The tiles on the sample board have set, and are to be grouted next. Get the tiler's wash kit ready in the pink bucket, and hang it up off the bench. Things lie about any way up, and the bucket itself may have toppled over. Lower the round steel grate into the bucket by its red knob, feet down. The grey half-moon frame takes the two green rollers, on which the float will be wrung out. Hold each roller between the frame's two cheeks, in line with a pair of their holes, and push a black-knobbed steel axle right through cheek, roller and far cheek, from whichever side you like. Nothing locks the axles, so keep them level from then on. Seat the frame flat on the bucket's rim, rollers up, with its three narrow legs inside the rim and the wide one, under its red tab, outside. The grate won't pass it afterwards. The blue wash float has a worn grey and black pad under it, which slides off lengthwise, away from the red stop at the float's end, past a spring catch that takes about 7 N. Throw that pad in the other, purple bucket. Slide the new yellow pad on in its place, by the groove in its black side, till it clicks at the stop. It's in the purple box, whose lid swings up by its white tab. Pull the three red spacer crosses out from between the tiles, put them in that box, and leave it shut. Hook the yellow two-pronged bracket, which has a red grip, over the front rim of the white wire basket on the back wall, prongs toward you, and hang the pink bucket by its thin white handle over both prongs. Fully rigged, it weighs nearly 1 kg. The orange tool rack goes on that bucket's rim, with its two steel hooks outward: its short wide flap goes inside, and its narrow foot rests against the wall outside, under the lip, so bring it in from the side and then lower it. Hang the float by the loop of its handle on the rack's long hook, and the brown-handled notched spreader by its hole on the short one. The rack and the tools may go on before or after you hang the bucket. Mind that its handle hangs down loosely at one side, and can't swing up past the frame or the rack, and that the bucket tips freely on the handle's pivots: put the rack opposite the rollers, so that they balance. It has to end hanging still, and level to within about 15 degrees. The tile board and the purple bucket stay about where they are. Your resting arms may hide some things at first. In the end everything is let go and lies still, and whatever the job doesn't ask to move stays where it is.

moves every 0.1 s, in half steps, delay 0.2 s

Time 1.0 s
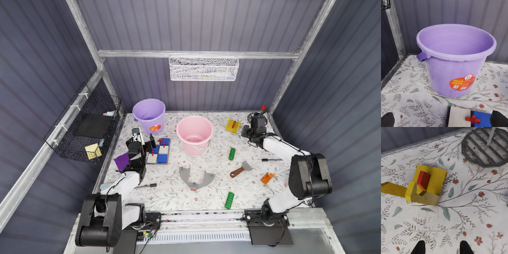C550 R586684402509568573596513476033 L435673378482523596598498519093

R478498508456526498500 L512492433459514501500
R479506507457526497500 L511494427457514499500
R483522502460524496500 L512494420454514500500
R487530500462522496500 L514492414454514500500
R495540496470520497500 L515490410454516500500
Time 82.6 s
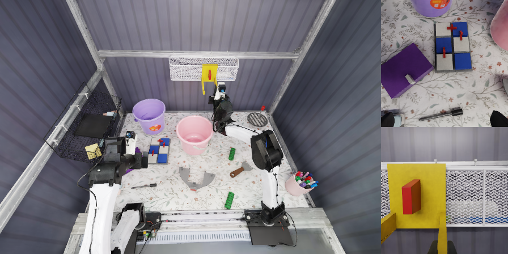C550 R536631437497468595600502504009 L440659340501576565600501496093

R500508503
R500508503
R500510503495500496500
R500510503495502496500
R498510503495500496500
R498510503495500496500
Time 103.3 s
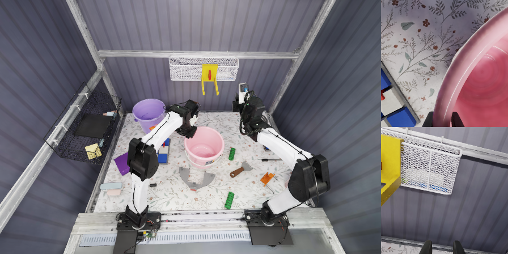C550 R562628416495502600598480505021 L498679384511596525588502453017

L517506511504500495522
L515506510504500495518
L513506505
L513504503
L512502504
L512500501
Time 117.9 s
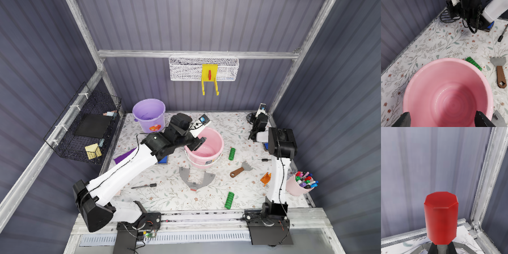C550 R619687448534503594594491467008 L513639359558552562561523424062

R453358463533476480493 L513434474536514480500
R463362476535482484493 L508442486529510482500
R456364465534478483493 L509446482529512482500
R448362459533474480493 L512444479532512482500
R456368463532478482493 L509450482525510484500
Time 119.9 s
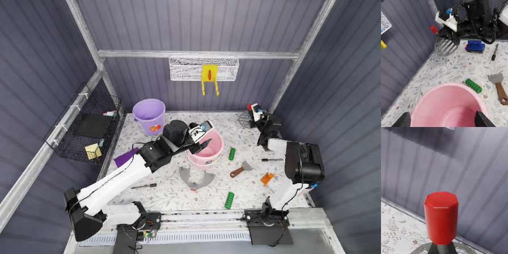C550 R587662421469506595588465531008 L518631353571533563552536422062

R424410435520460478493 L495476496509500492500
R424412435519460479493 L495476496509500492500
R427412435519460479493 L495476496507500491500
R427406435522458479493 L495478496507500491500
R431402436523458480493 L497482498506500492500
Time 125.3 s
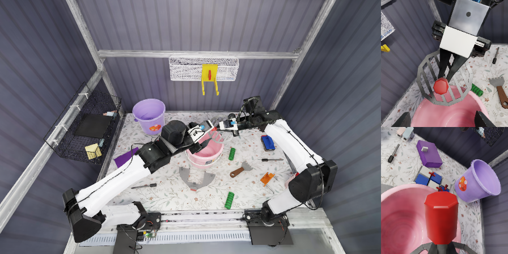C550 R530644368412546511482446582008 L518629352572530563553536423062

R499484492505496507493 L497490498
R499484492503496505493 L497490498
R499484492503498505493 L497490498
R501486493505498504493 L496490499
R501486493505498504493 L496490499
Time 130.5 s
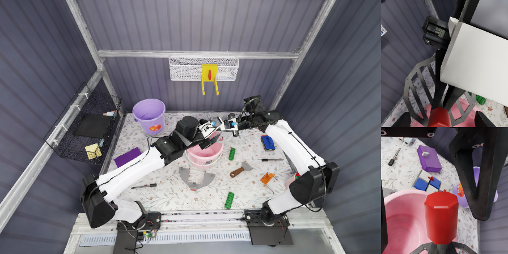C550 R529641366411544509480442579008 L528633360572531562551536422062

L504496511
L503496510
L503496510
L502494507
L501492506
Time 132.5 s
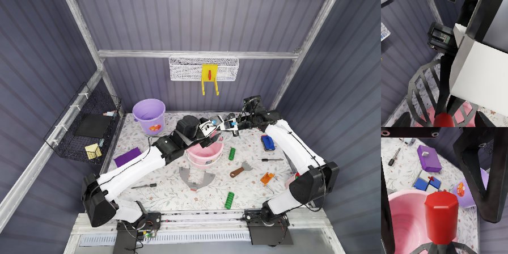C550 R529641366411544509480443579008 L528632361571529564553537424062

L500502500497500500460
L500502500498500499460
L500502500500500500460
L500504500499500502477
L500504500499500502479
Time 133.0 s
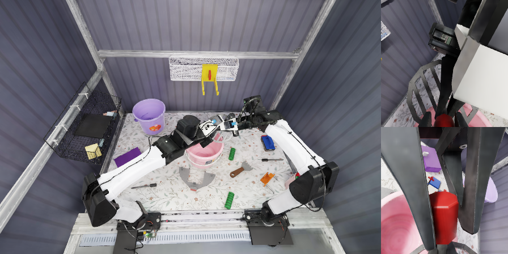C550 R529641366411544509480443579008 L529632361571529564553536424022

L500502500499500502479
L500504500499500502479
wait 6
R500500500500498500520
R500500500500498500520
R500502500500500500516
R500510500 L498482499504500495490
R500510500 L501472496506502492490
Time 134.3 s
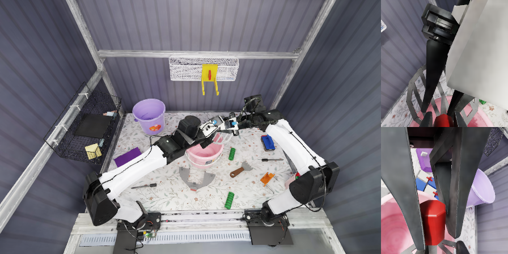C550 R528640367411544510480441578027 L528635362569534564553536423021

R501514496493500499500 L501466498510502490490
R502516494491500498500 L501466498510502490490
R502516494491500498500 L501466498510502490490
R501516493491500498500 L501466498510502490490
R501516493491500498500 L501466498510502490490
R502516494491500498500 L501466498510502490490
R502516494491500498500 L501466498510502490490
R501516493490500497500 L501466498510502490490
R501516493490500497500 L501468498509502492490
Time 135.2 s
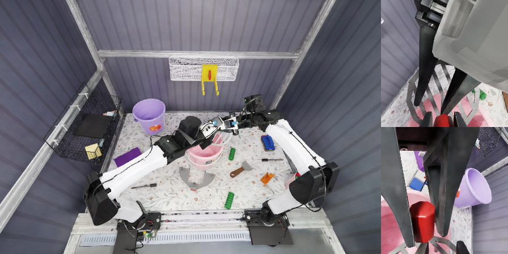C550 R528639367410543511480439577027 L528637362569536563553535423021

R502518491490500497500 L501472498509502492490
R502520491490500497500 L501474498508502493490
R502522491488500496500 L501476498508502493490
R502522491488500496500 L501476498505502494490
R502522491488500496500 L501476498505502494490
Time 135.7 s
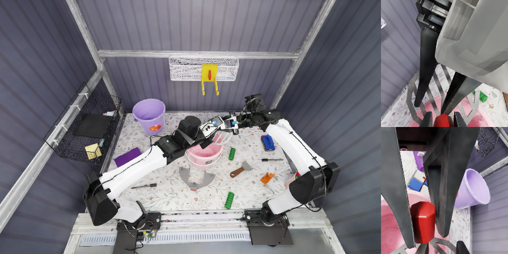C550 R528638368410542511480438576027 L528636362569534564553535423021

R502524491488500496500 L501476498505502494490
R502524491488500496500 L501478498505502494490
R502524491488500496500 L501478498505502494490
R502524491488500496500 L501478498505502494490
R502524491488500496500 L501478498505502494490
R502524491488500496500 L501478498505502494490
R502522491488500496500 L501478498505502494490
R502522491490500497500 L501478498505502494490
R502520494490500497500 L501478498508500493490
R500516497494500498500 L501480498507500495490
R499506502 L500496500
R498502503 L500518500496498505490
R499502504 L502530501493498509490
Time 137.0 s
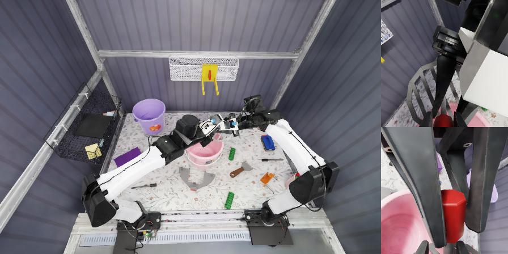C550 R529641366411544509479443579027 L528629361572525565555536425021

R499502504 L500532503493498509490
R498502506 L500532503493498509490
R503500505 L500532503493498509490
R511498506 L500532503493498509490
R523492506 L498532503493498509490
R533484503 L498532503494496511490
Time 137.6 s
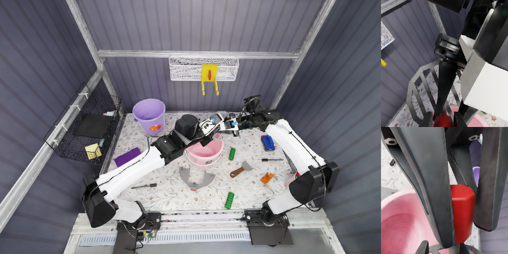C550 R529641366411545509479443579027 L529629361573525564554536424021

R548476504 L498532506494496511490
R554468502 L495532506494494511490
R552466498 L495532506494494511490
R546468493 L495532506494494511490
R533476493 L495534506493494512490
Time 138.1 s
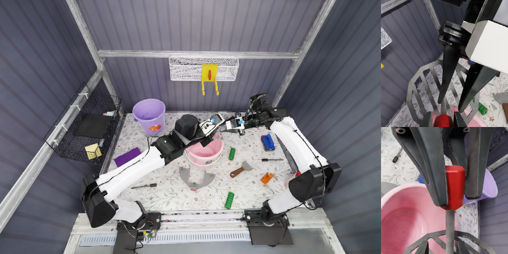C550 R536639366411546509479444580027 L529629360574525563553535423021

R523482493 L495534506493494512490
R514486495 L489504507499494502490
R507488501 L482474506505494494490
R506486505 L478456508509494489490
R505486507 L469470507502496491490
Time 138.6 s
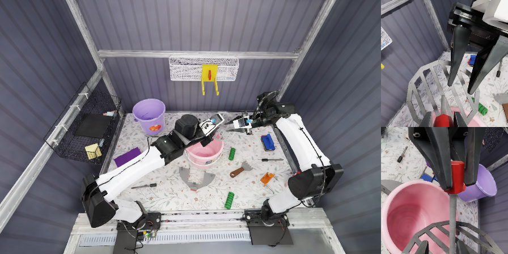C550 R541636364411546507478444580027 L529627360574523563554536423021

R505486509505502504500 L464494510492496494490
R505486509505502504500 L457520512481498498490
R505488509 L457536507476504499490
R505488509 L459546501470506499490
R507490511 L461554498466508501490
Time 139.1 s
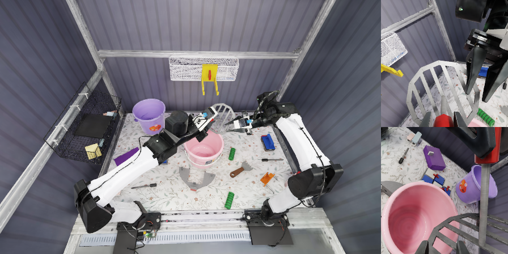C550 R541636364411545506477444580027 L522618362575514565558533426021

R507490511504504501500 L467556494465510503490
R507490511504504501500 L468560493465510503490
R506490512504504501500 L466562491463510502490
R507492513504504501500 L469564491462510503490
R507492513504504501500 L469564491460510502490
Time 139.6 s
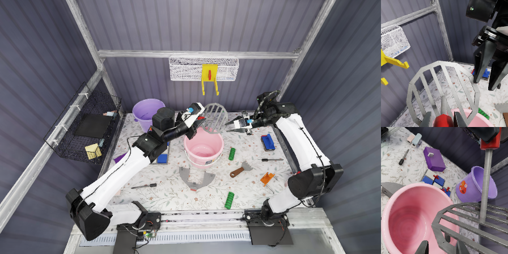C550 R541636363411545506478444580027 L513618363577514562558524422021

R507492513504504501500 L471566492460510502490
R507492513504504501500 L481568495465506506490
R507492513504504501500 L484570498464504507490
R507492513504504501500 L484570498464504507490
R506492512504504501500 L484568500467502507490
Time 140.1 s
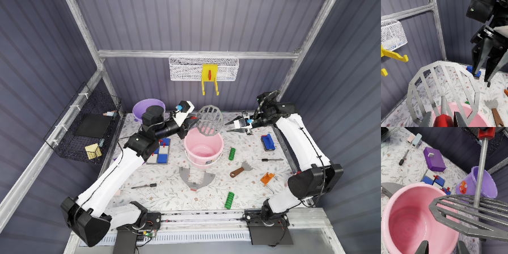C550 R541636364411545506478444580027 L507618362581515557555516418021

R502492507 L485566503468500508490
R501494506 L490566500468500508490
R500496503 L492570501467500510490
R500496503 L493576502467498513490
R500496503 L495580503467498513490
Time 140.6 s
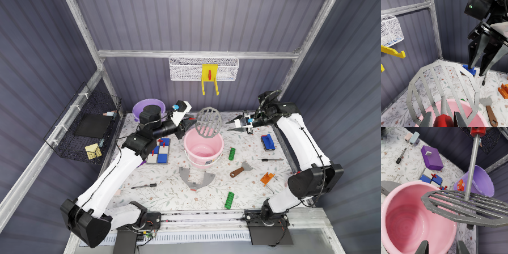C550 R542635365411544508479443579027 L505619362582516554553511416021

L495584506466496514490
L495580506467496513490
L495576506470496512490
L495572506470496512490
L495570506470496512490
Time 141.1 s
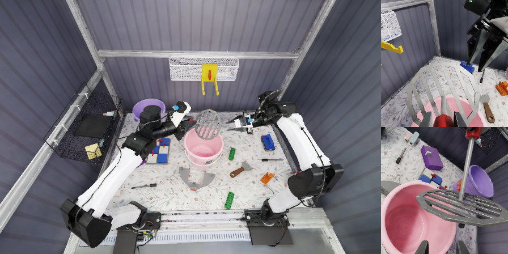C550 R542635365411544508479443579027 L505622362582519553553509415021

L495568506471496511490
L495566506471496511490
L495566506473496512490
L495566506473496512490
L495566506473496512490
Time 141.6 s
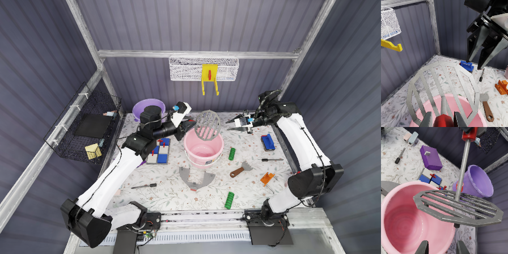C550 R542635365411544508479443579027 L505622362582520553553509415021

L495566506473496512490
L495564506474496510490
L495562506474496510490
L497554508478496508490
L498548506481498508490
L498544506482498506490
L499544507482498506490
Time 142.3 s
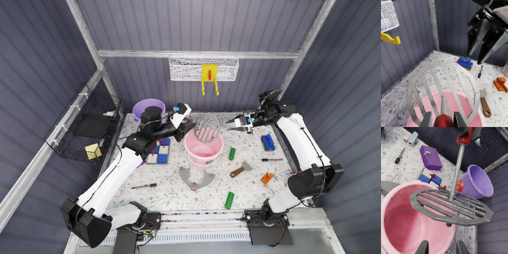C550 R542635365411544508479443579027 L505625361582523553553506415021

L499544507482498506490
L499542507482498506490
L499542507482498506490
L498542506484498508490
L499542504484498508490
L499542504484498508490
L499542504484498508490
L499540504484498508490
L499542504484498508490
L499538504485498506490
L499532504488498506490
L499528504489498504490
L499528504489498504490
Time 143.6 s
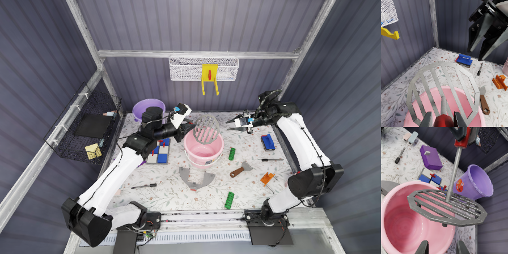C550 R542635365411544509479443579027 L504627362581525552553504415021

L499528504489498504490
L499528504489498504490
L499526504489498504490
L499524504489498504490
L499518504492498504490
L498512503
L498508503
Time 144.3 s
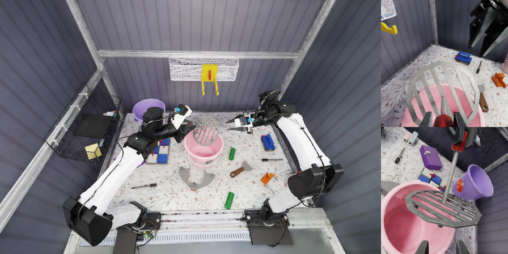C550 R542635365411544509479443579027 L504629362581528552553502415021

L499506502
L499506502
L499506502
L499506502
L502514501496500502490
L506522502496500505490
L511546506491500511490
L515566510489500514490
L520584516484500523490
L527594514483502528490
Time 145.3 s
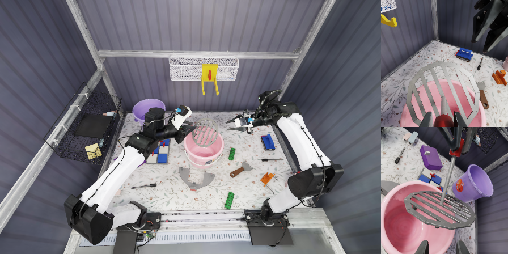C550 R542635365411544509479443579027 L504633363579532552554501416021

L522568507487502523490
L522562507486502527490
L525556510485502532490
L524536509490504525490
L524546509488504529490
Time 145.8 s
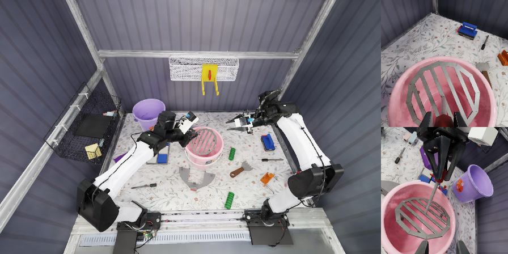C550 R542635365411544509479443579027 L508650366573550547555498417021

L522556507485502532490
L521540506489502527490
L522554504486502527490
L518562504484502530490
L516548502487504526490
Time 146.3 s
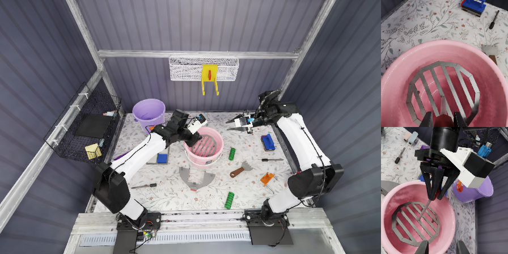C550 R542635365411544509479443579027 L514662370562567540555499417021

L516560502486504527490
L514566498485504529490
L514554498487504523490
L514554495488504521490
L508548493490504520490
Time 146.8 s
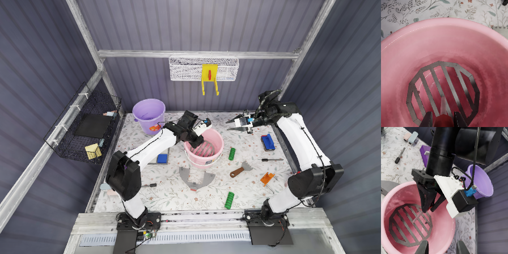C550 R542635365411544509479443579027 L517673372552578534555500417021

L508542493491504518490
L506528492492504514490
L503526490493504512490
L501522488494504511490
L503524490495504509490
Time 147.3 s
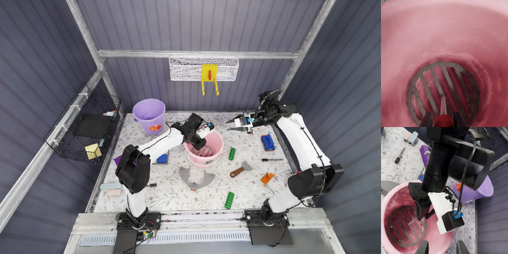C550 R542635365411544509479443579027 L519682374546583530555500417021

L504520488497504508490
L504522488497504508490
L504524488498504506490
L503526487496504505490
L501528486495504506490
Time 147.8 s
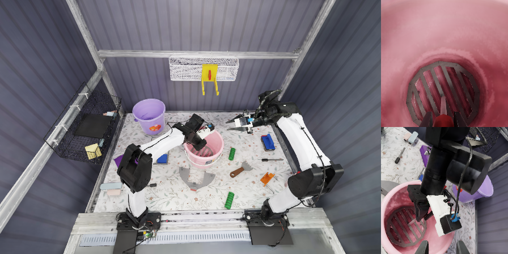C550 R542635365411544509479443579027 L519684374545584530555501417021

L503522490496504505490
L506514492498504503490
L506514492498506503490
L503516490496504505490
L503516487496504505490
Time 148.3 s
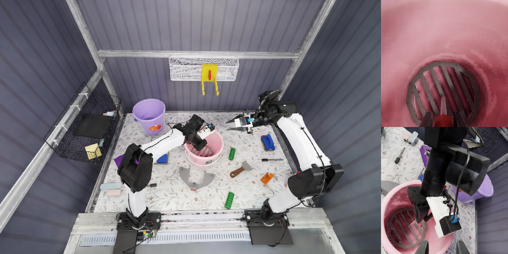C550 R542635365411544509479443579027 L520685375545583531555501417021

L503516487496504505490
L503516487496504505490
L503516487496504505490
L503516487496504505490
L501514488496504505490
L497514490496504505490
L495510493
L495506493
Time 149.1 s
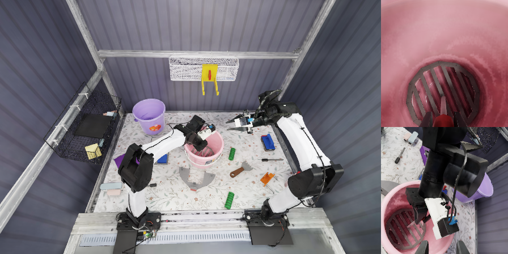C550 R542635365411544509479443579027 L521686374546584531554501416021

L495506493
L497506495
L497506495
L497506495
L497506495
L497506495
L495506493
L497506495
L497506495
L497506495496500502520
L497506495496500502520
L497506495496500502518
L495506493
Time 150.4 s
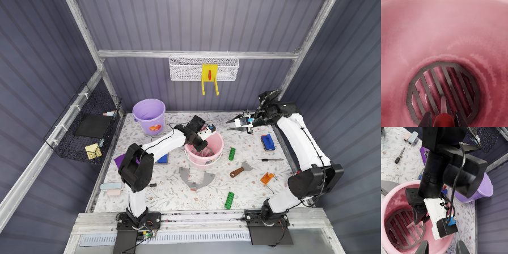C550 R542635365411544509479443579027 L521686374546584531554502416031

L493506492
L493508492
L493506492
L493506492
L493508492
L493508492
L493508492
L493506492
L493506492
L493506492
L493508492
L495506493
L495506493
L495506493
L495506493
L491492493499500502500
L487476495
L479460491501498498500
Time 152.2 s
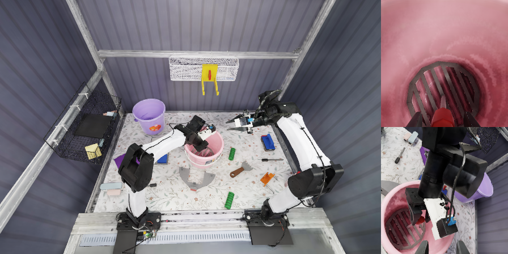C550 R542635365411544509479443579027 L521686374545584530554502416041

L473444489
L471426485
L470416484
L468414485501500498500
L470418484
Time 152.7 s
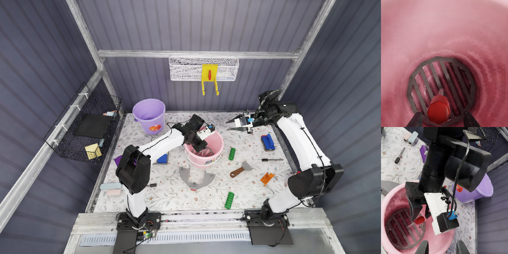C550 R542635365411544509479443579027 L518680372545584530553502415041

L467420474498502499479
L462422465498506496479
L454424446499516492488
L449426432501526486500
L450442418504536478500
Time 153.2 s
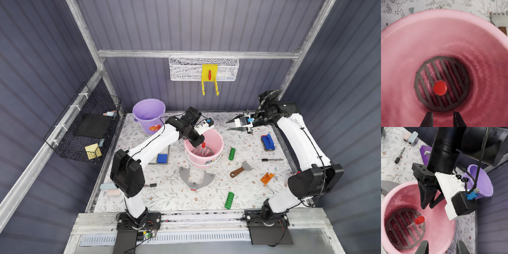C550 R542635365411544509479443579027 L515668369547583529551501414020

L452464406504544475500
L457500405503546477500
L464518410504548475500
L476520430504540478500
L482524442506536477500
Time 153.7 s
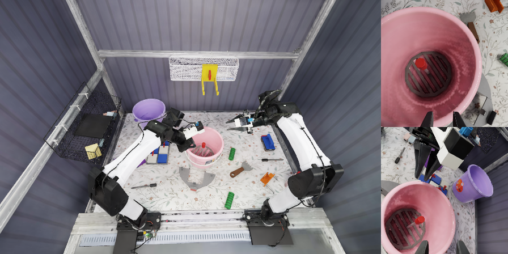C550 R542635365411544509479443579027 L505661355562576520533498406020

L484528446510536475500
L480538441510534475500
L480542441510534475500
L482542445511534473500
L482548448511534473500
